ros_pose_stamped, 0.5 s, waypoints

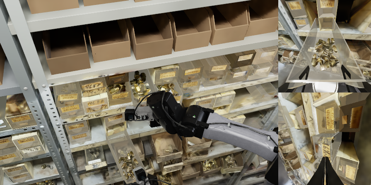R 393 65 264, 88 11 -45, 46 -9 88, 3. L 252 155 -2, 94 18 -30, 18 -98 -1, 82. Camera -183 255 979, 65 -17 -74, -25 -97 0
right_pose: {position: {x: 0.3932, y: 0.0652, z: 0.2640}, orientation: {x: 0.608, y: 0.597, z: 0.418, w: 0.316}}
right_gripper: {position: 0.0032}
left_pose: {position: {x: 0.2521, y: 0.1549, z: -0.0025}, orientation: {x: -0.805, y: -0.070, z: -0.587, w: 0.059}}
left_gripper: {position: 0.0825}

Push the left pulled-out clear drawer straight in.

right_pose: {position: {x: 0.4299, y: 0.0730, z: 0.2555}, orientation: {x: 0.603, y: 0.603, z: 0.416, w: 0.316}}
right_gripper: {position: 0.0026}
left_pose: {position: {x: 0.2740, y: 0.1449, z: -0.0022}, orientation: {x: -0.800, y: -0.092, z: -0.588, w: 0.075}}
left_gripper: {position: 0.0416}
